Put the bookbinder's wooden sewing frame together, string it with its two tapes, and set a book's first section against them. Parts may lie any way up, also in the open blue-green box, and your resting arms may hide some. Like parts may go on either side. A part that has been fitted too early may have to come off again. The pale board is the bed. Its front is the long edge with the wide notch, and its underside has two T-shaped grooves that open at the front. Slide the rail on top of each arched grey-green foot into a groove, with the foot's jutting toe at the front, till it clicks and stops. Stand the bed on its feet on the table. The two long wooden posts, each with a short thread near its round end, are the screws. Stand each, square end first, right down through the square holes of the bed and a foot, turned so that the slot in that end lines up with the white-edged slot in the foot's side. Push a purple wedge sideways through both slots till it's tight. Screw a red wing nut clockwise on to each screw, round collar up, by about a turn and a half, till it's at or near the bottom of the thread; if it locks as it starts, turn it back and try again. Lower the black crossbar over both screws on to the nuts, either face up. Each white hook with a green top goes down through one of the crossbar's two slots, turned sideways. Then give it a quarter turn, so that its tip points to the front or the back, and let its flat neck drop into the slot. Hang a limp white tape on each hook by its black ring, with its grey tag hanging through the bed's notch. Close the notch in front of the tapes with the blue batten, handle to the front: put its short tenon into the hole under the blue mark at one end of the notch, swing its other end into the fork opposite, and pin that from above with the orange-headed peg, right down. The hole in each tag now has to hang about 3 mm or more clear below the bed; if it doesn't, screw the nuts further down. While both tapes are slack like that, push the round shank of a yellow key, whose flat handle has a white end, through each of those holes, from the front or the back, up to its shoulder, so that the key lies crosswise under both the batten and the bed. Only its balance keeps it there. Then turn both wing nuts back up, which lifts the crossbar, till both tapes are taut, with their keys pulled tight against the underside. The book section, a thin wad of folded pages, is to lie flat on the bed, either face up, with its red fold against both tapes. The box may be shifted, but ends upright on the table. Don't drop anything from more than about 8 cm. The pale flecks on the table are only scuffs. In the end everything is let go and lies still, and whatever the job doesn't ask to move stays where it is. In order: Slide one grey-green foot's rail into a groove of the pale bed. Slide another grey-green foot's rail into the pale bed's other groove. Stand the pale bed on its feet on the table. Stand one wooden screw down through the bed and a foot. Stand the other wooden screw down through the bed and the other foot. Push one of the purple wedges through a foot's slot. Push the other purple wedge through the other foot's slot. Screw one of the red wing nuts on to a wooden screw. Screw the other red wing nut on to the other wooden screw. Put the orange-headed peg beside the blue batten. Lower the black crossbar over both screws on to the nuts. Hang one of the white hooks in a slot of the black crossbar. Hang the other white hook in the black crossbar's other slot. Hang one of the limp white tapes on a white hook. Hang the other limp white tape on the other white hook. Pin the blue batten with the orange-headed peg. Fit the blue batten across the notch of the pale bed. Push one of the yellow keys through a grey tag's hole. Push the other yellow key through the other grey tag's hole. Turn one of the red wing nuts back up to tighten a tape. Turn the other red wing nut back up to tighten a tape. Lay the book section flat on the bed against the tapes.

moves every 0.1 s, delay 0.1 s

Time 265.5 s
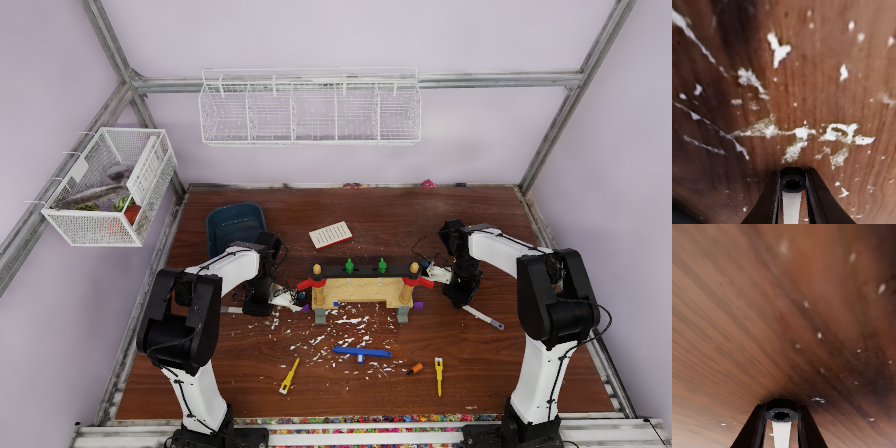C551 R581718362514599491559499581020 L453719356491600501493500400020

R500500500500500500490 L500502499499500499489
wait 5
R501489500 L495491500500500500490
R502479499 L491480500
R504465497 L485469501
R507454496 L478458501
R511442492 L473447504
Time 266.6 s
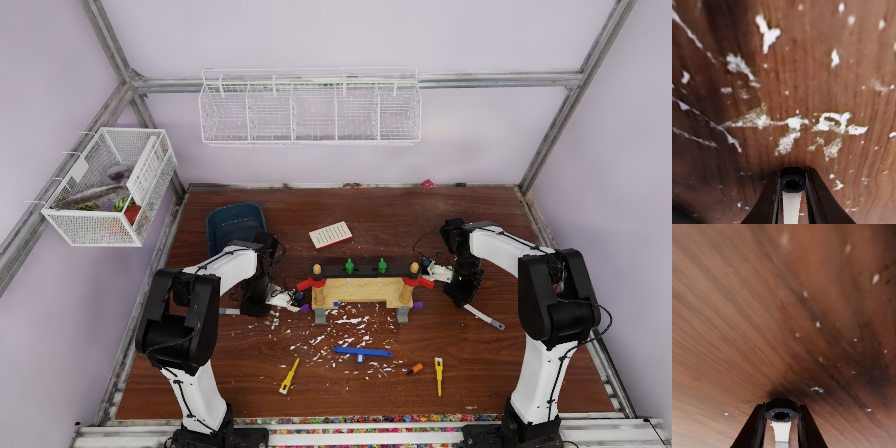C551 R582714361514598490559500581020 L449716355490600498494497400020

R514436488 L470442503503501500490
R516437485 L476438500
R516440482 L482435497
R514452482498499498490 L494441495502500501490
R511461483498499498490 L500449493504495502490
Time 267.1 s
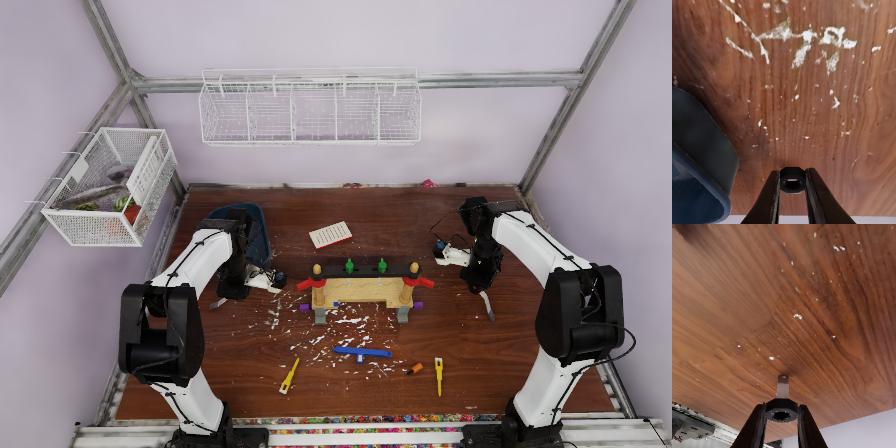C551 R587694360513599492559499580020 L441697359491600502495502400020

R508474486498499498490 L502466491505491503490
R506481490 L502478494507488504490
R505486493 L502484498508488504490
R504487495 L501488499508489503490
R504487497 L499489501509490503490
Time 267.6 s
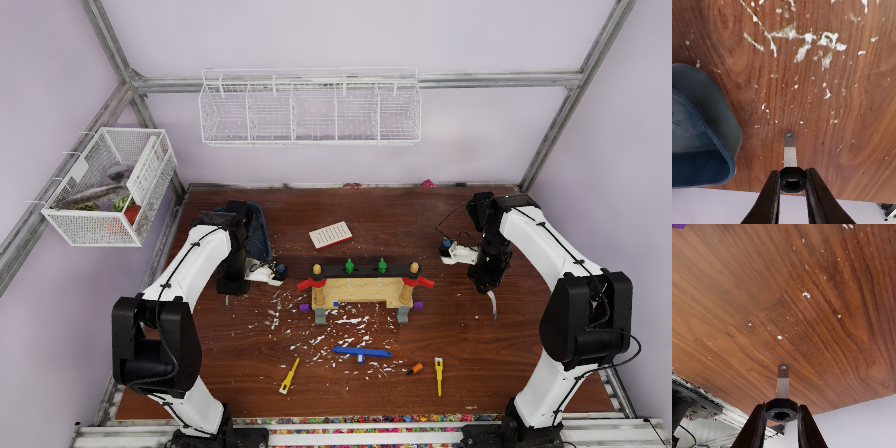C551 R588691357513599489559502581020 L443692357488599505506505400020

R504487498 L499489502509491503490
R503488498 L500488503509491502490
R502491499 L501487504509492502490
R502496499 L500487504510492502490
L500488504510492502490
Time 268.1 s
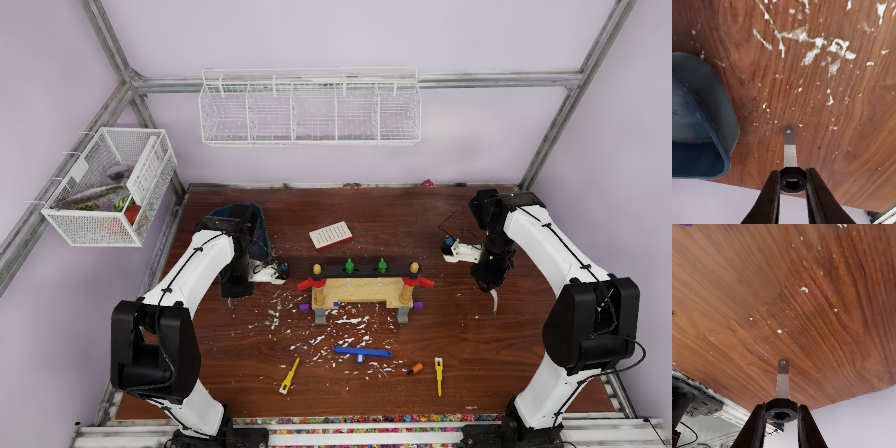C551 R588687356513599491559499581020 L444693357485599508515510402020

L500488504510492502490
R500502501 L500487504509492501490
R500502501 L500487505510493501490
R500502501 L500487504510493501490
R500502501 L500487504510493501490
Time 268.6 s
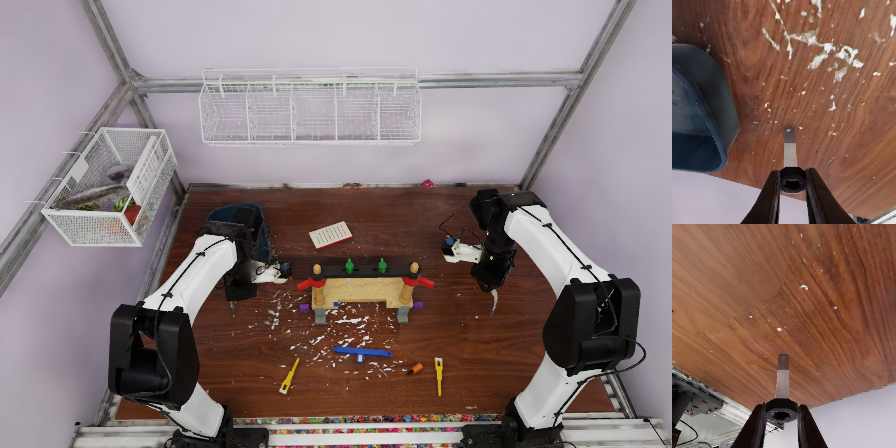C551 R589687356514599491559499581020 L445694356484598512523515404020

L501487505510492501490
L501488505510492501490
R499502501 L500488505511492501490
L500487505511491501490
L500486506512490501490
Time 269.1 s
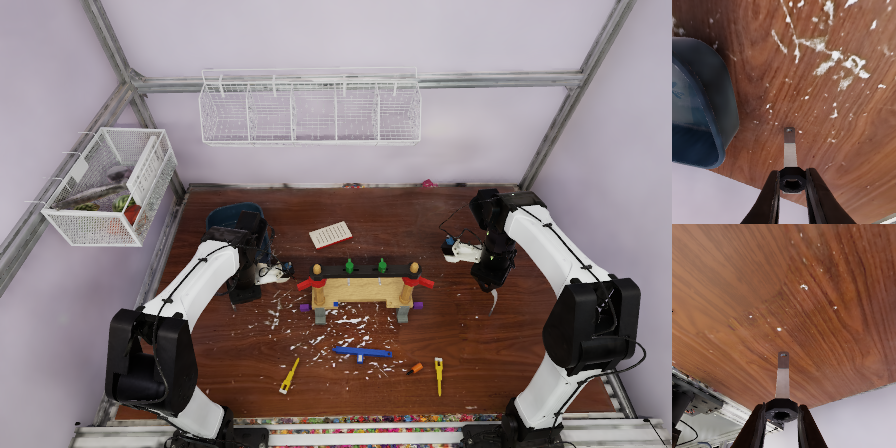C551 R589687356514599491559499581020 L446694356482597515530520407020

L501486506513489500490
L502487506513489500490
L502487506514488500490
L502487507515487499490
L502487507516486499490
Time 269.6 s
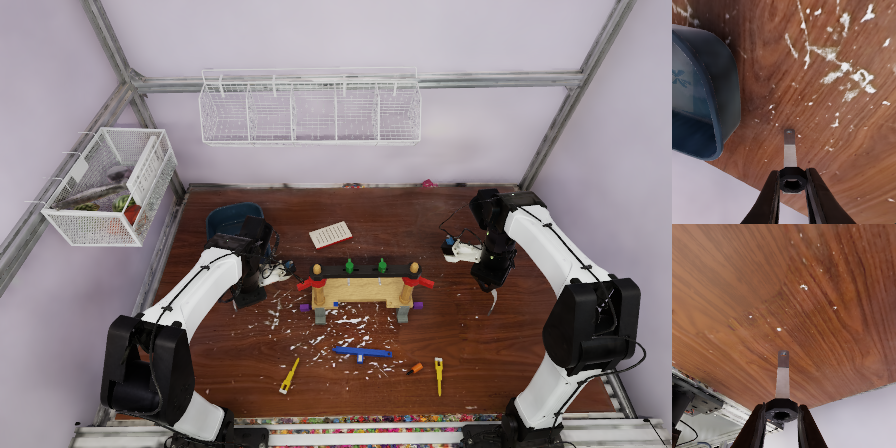C551 R589687356514599491559499581020 L448695356480596521541528413020

L502486508517485498490
L503486509519484498490
L504486509520482497490
L504486509521481496490
L504485510522480494490
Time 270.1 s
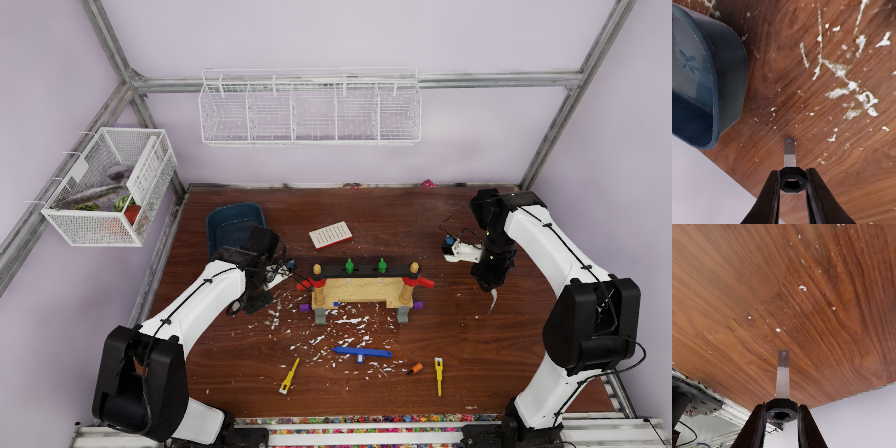C551 R589687357514599491559499581020 L450697355478593530555538426020

L504484510522480493490
L504483510523480493490
L502483511519485495490
L500483511515489497490
L498482511511493498490
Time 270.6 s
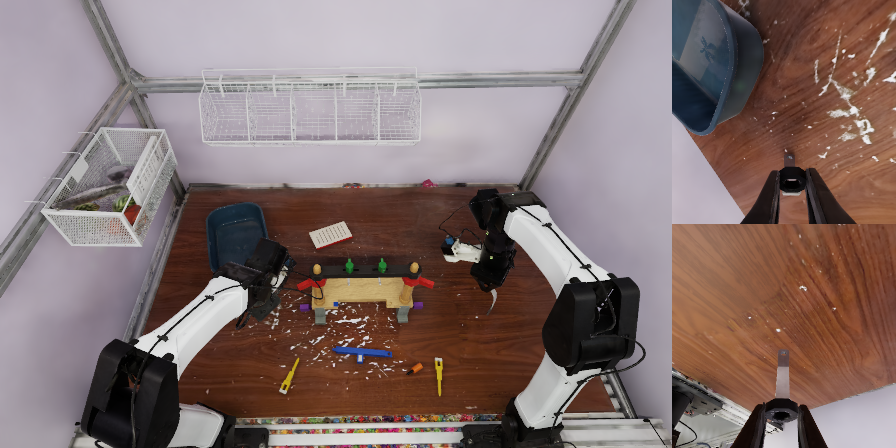C551 R589687357514599491559499581020 L452697355477589540570544443020

L498483510509495499490
L498484508508497499490
L498484508508498500490
L499485507507498500490
L499489506505499500490
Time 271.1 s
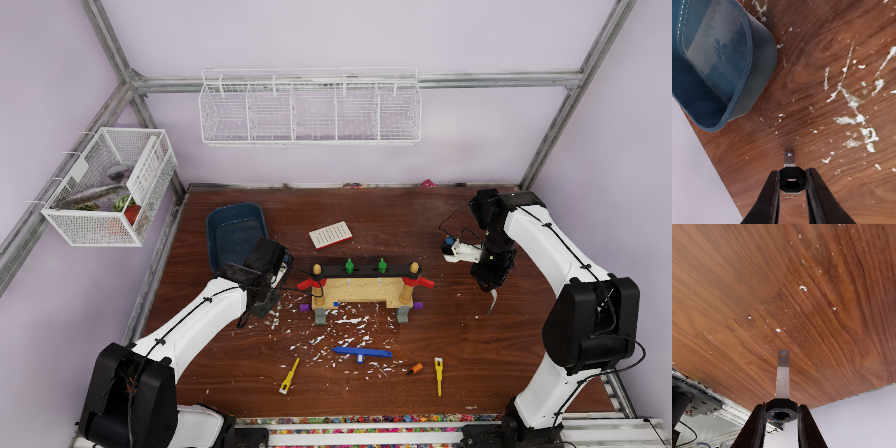C551 R589687357514599491559499581020 L452694357476586544572546448020

L500494504
L501496504
L501496503
L501496503
L501497502
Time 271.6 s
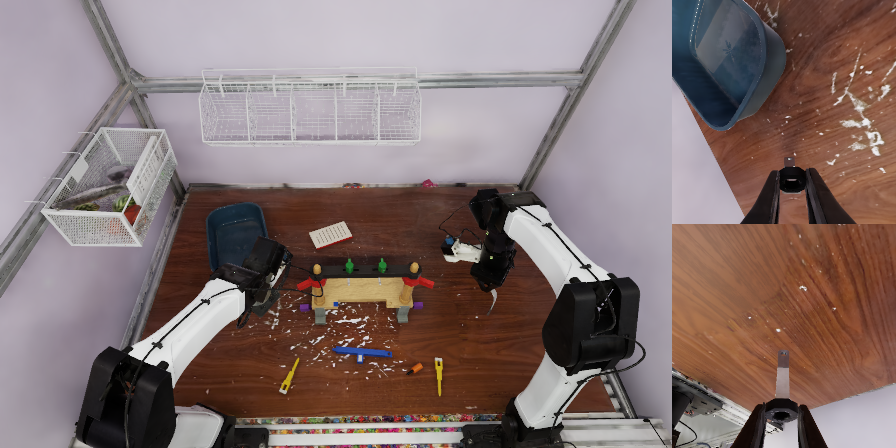C551 R589687357514599491559499581020 L452693357476585546572548450020

hold
hold
L502501499504496497490
L504501498508491495490
L506502497511487492490
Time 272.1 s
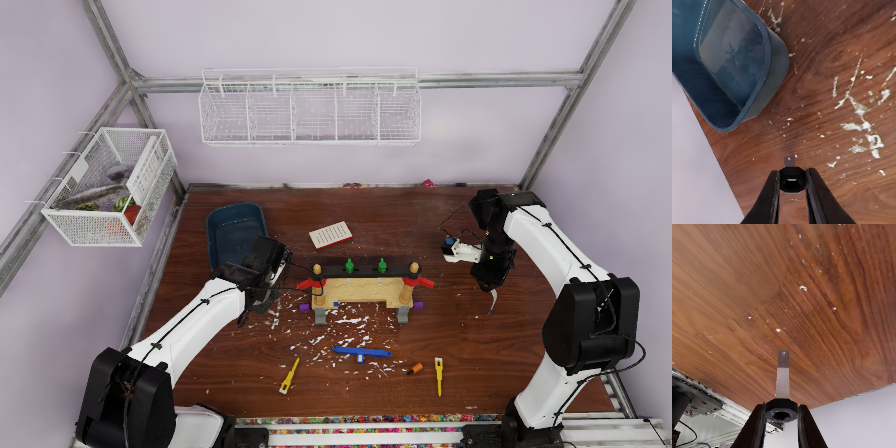C551 R589687357514599491559499581020 L453692359477584549574548454020

L505506495512485491490
L503509495512484490490
L502508495513483490490
L503506496513483489490
L503505496513483488490
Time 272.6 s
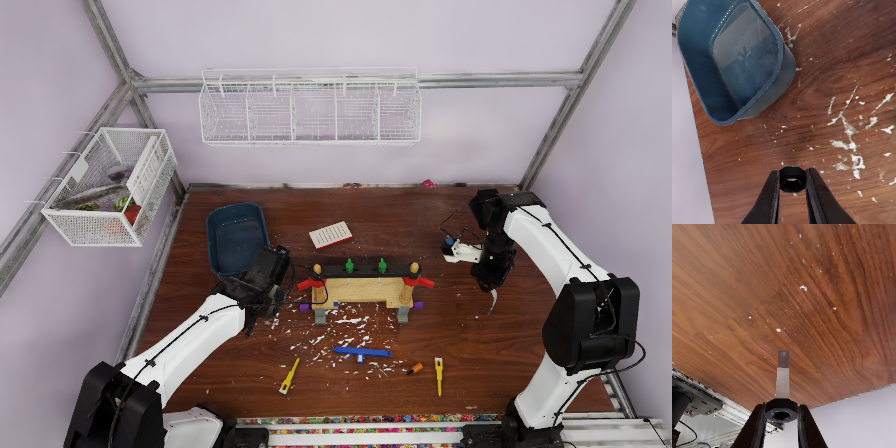C551 R589687357514599491559499581020 L456692357478578558586544474020

L502505497513483487490
L501506496513484487490
L501506495513484487490
L502506495513485486490
L502506495513485486490
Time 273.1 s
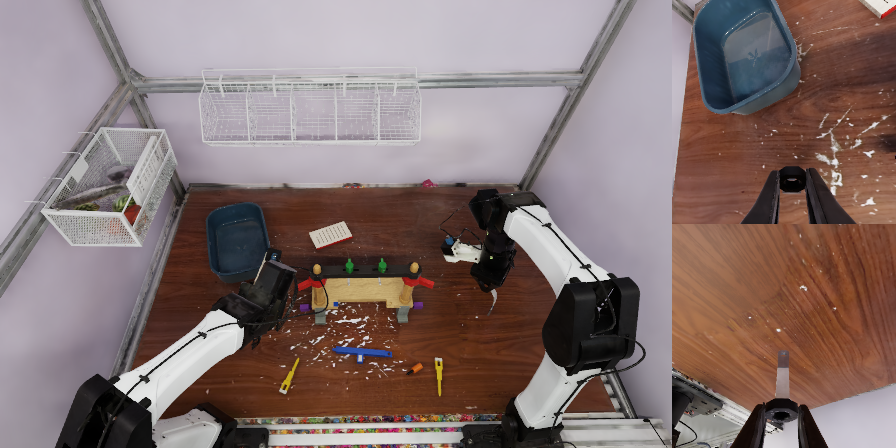C551 R589687357514599491559499581021 L458692356479571567595532496020

L501506495513485485490
L501506495513485485490
L500506495513485485490
L500505495512486484490
L500506494512486484490
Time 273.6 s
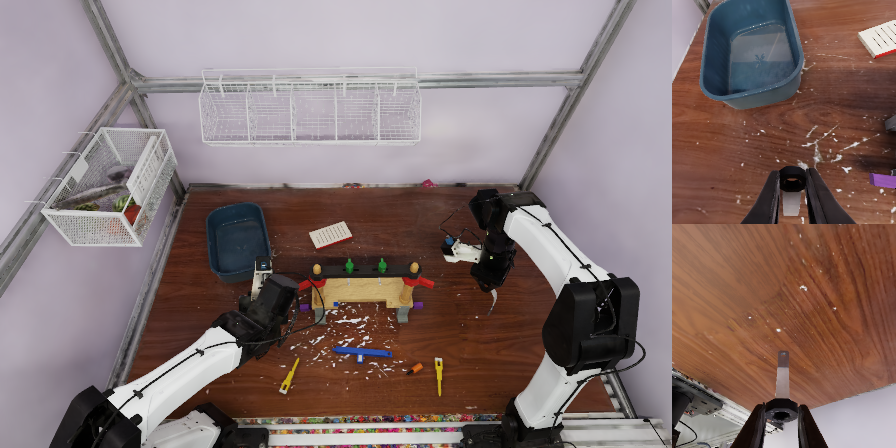C551 R589687357514599491559499581021 L460692355481564575598512514020

L504504494513488483490
L508504493513489484490
L517503492515492484490
L523501491516494485490
L527499488517495485490
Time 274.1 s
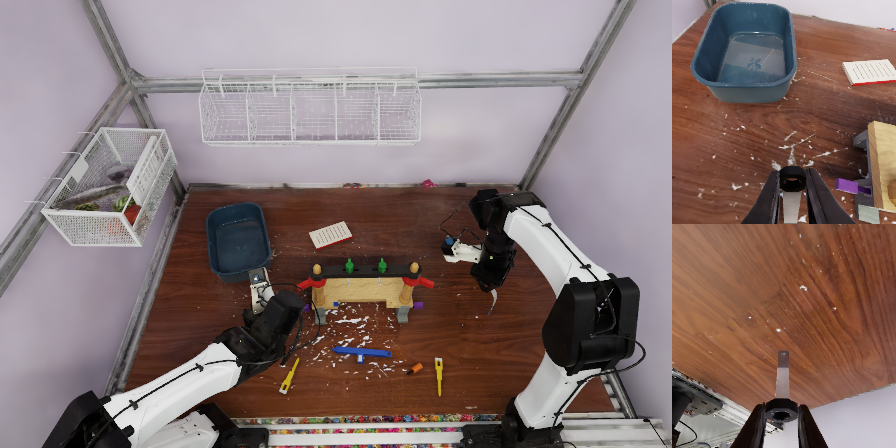C551 R589687357514599491559499581021 L467691352488554583597489522020

L527497486517496485490
L526496485516497486490
L525497483515497488490
L524496483514499491490
L523496482513500493490
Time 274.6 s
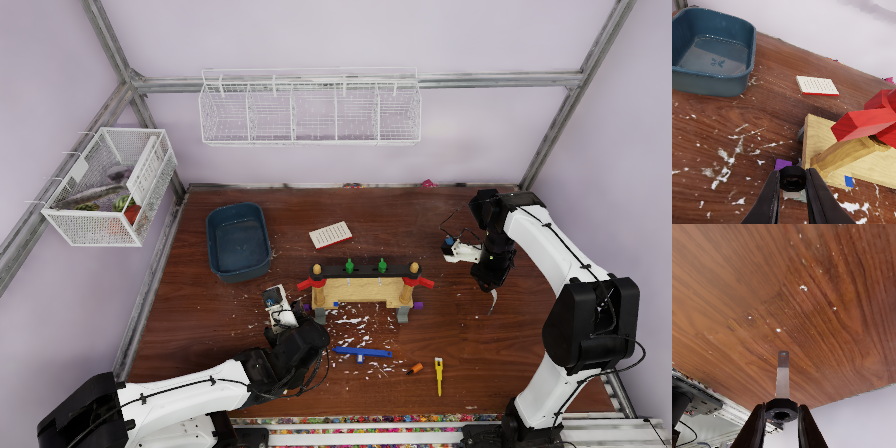C551 R589687357514599491559499581021 L482687345500538593594467513020

L519491490509500498490
L517486497507499503490
L520483504504500510490
L526480507503501514490
L530486506501503521490
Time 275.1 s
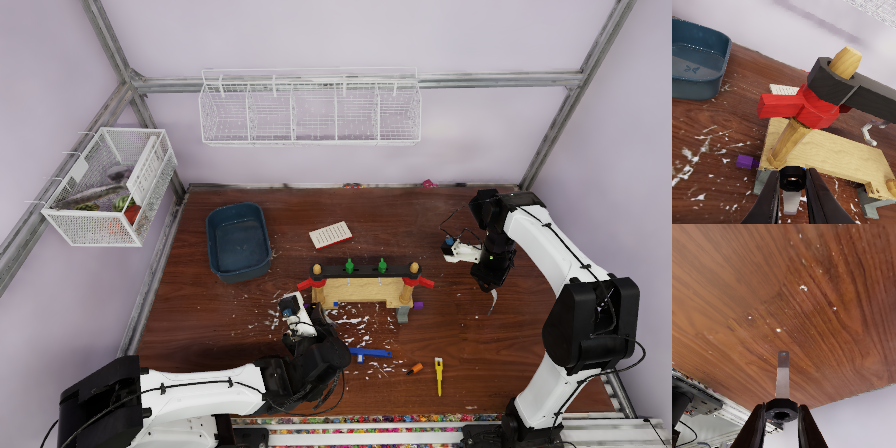C551 R589687357514599491559499581021 L493679343504529596593465507020

L531493504499504525490
L528499503498504527490
L526501502498504527490
L517506504499503524490
L511509507499502522490
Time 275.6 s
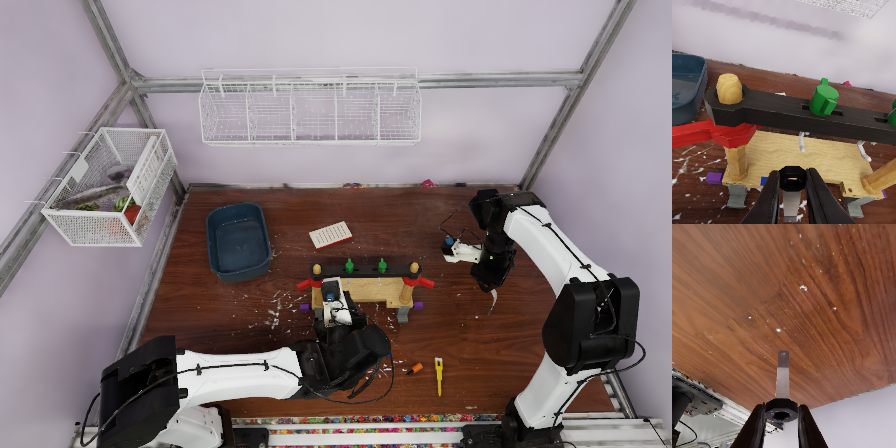C551 R589687357514599491559499581021 L508674345504529596599484501020

L504512509499501518490
L502511512499500514490
L500510512499500510490
L499510512499499507490
L500509508499500505490
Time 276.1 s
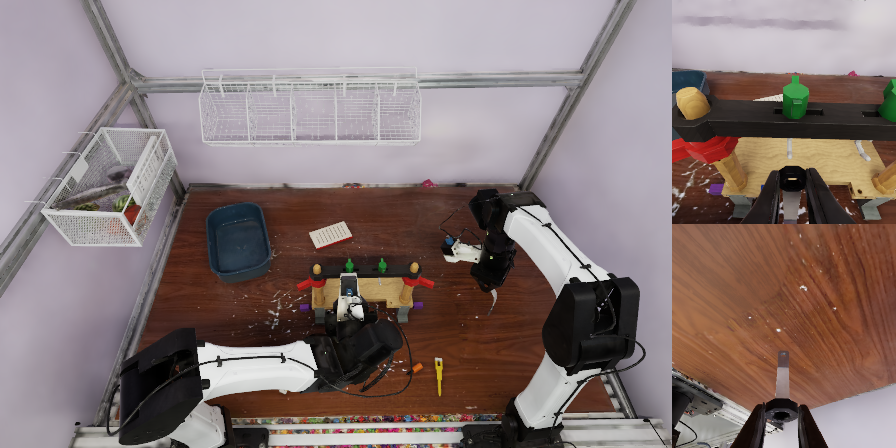C551 R589687357514599491559499581021 L509675349500529596600497501020

L501509504499501504490
L502508503499501504490
L501509502498501504490
L500510502498501504490
L500510502498501504490
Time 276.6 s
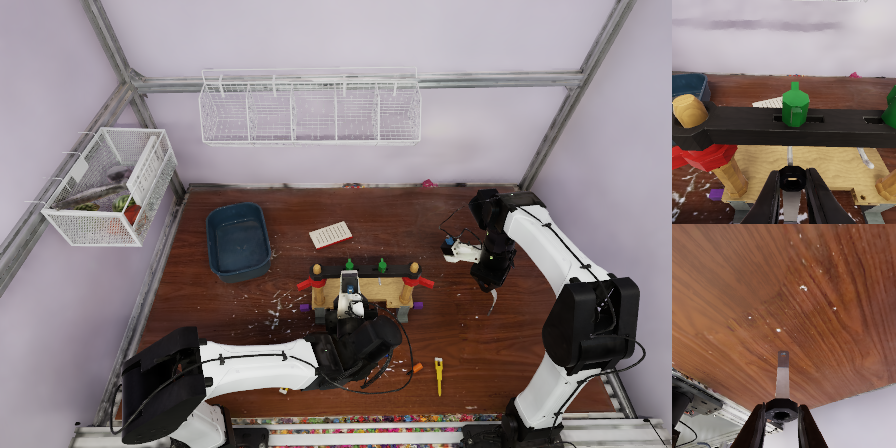C551 R589687357514599491559499581021 L510675349500529596600498500020

L500509501498501503490
L500507500
L500504500
L499503500
L499502500
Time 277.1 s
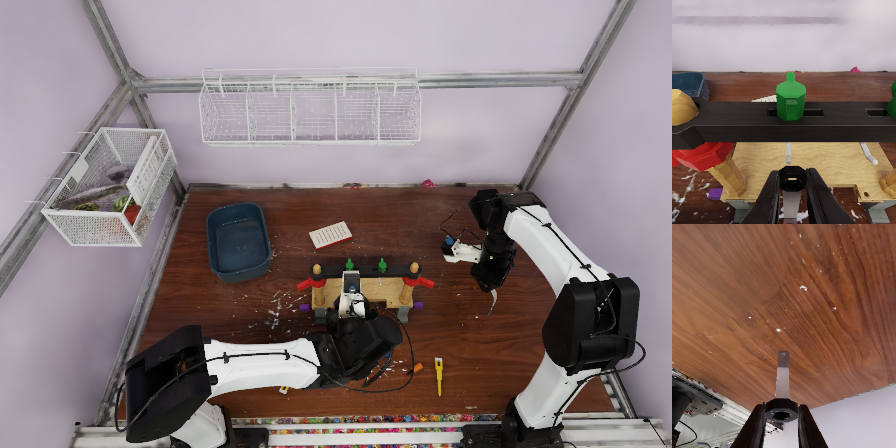C551 R589687357514599491559499581021 L510677350501530595600500499020

L499502500
L499502500
L499502500
L499502499
hold
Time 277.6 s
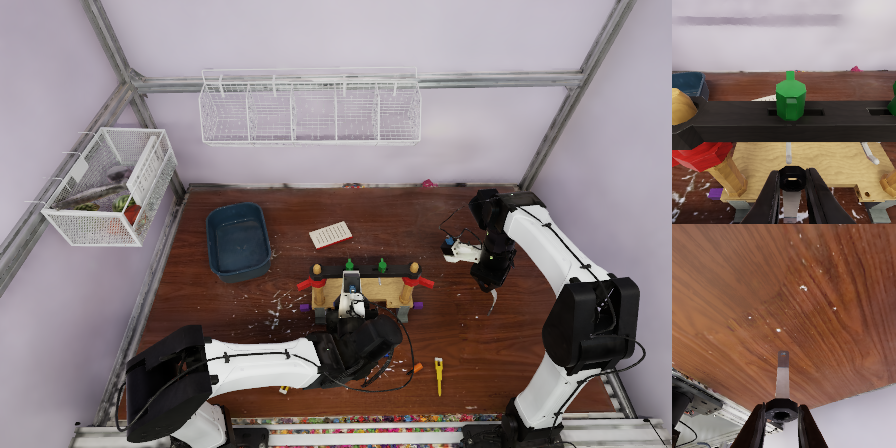C551 R589687357514599491559499581021 L510677350501531595600500499020

hold
hold
hold
hold
hold
